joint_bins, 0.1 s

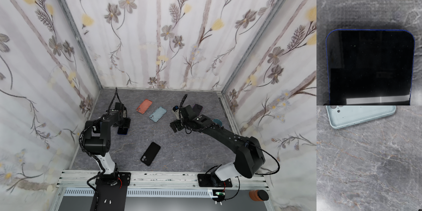R joints 35 88 64 -32 0 0, 325 -80 129, 45 31 -84, 57 -82 0, 94. L joints 1 102 59 -33 1 4, 355 305 16, 25 -1 -97, -6 -100 -1, 71. Camera -109 72 891, 60 -3 -80, 1 -100 4

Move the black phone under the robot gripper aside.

128 128 128 128 128 128 255 127 127 129 124 127 125 174
